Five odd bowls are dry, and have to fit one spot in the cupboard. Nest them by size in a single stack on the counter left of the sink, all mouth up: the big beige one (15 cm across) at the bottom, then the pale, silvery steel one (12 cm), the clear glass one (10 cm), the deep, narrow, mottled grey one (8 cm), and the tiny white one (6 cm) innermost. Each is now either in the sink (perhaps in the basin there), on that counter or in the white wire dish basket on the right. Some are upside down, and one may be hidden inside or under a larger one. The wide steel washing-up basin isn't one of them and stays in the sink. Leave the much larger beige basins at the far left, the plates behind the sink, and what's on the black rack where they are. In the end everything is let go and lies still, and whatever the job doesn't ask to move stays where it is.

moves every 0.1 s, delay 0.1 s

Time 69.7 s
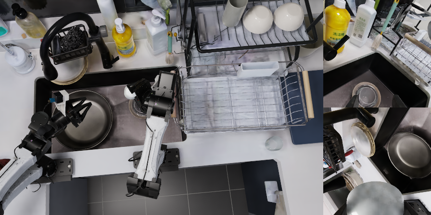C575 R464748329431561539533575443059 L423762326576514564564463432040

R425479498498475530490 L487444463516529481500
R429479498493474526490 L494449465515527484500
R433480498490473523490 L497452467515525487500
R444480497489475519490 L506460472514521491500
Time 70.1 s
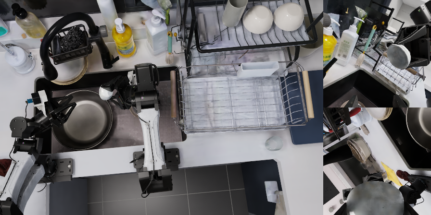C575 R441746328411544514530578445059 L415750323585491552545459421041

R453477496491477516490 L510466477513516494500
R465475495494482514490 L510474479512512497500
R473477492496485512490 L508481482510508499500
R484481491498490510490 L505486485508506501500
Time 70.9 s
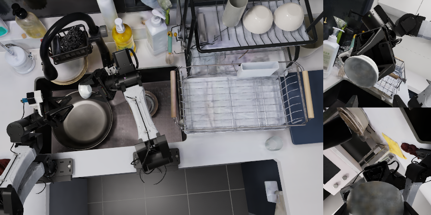C575 R425743329406532487533574442058 L416742320589481541532462413041

R496489493501496505490 L504492490505504501500
R496489493501496505490 L504492490505504501500
R496489493500496505490 L504493490504504502500
R496489494501496505490 L503493491504504502500
R496489494501496505490 L503494491504504501500
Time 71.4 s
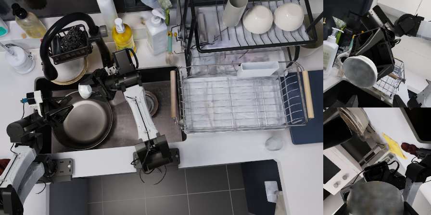C575 R425743329406532487533574442058 L416742319589481540531462413041

R496489494501496505490 L503494491504504501500
R496489493501496505490 L503493491504504501500
R496489493501496505490 L503493491504504501500
R496489493501496505490 L503493491504504502500
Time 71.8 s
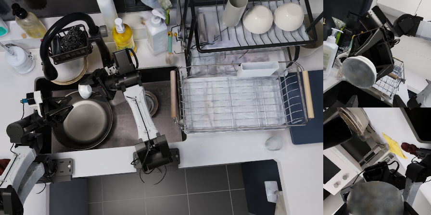C575 R425743329406532487533574442058 L416742319589480540531463413041

R496489494501496505490 L503493491504504502500
R496489494501496505490 L503493491504504502500
R497490494501497505490 L503494492504504501500
R498492495501497504490 L503494492504504501500
R498492495500497504490 L503494493504503501500
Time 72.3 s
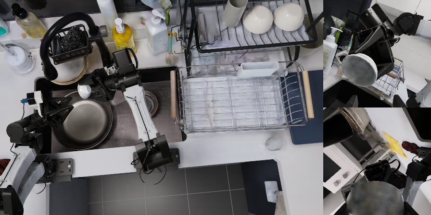C575 R425742329406531486533575442058 L416742319590481539530463412041

R498492495501497504490 L502493493504503501500
R498492495501497504490 L502494493504503501500
R498493496501498504490 L502494494503503501500
R498493496501498504490 L502494494504502501500
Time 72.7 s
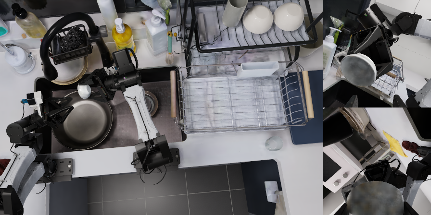C575 R425742329406530485533574442058 L416742318590481539530463412041

R498493496501498504490 L502493494504502501500
R498493496501498504490 L502494495503502501500
R498493496501498504490 L502494495503502501500
R498494496501498503490 L502494495503502501500
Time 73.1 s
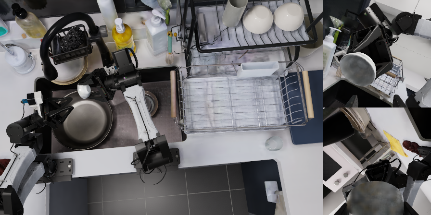C575 R425742329406529485532575442058 L416742318590481539530463412041

R499495495500498502490 L502494495503502501500
R499496495 L502494495503502501500
R499496495 L502494495503502501500
R499495496501498502490 L506491497504503501500
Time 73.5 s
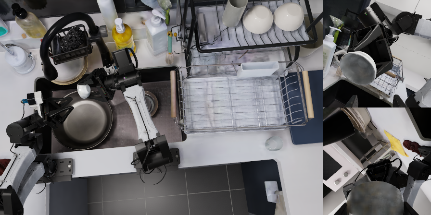C575 R425741329405529485532575442058 L416742318590481539530463412041

R499495496501498502490 L510487498504504502500
R499495496501498502490 L514486502504504502500
R499495496501498502490 L514487506505502502500
R499495496501498502490 L512493509503500501500
